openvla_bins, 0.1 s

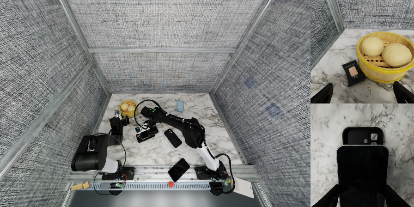R -55 223 779, -27 71 65, -41 -70 59, 71. L -290 112 823, -22 -47 85, 97 -14 18, 94. Camera 795, 0 -64 -77

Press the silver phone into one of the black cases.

122 130 128 129 128 129 139 128 128 128 128 128 128 255
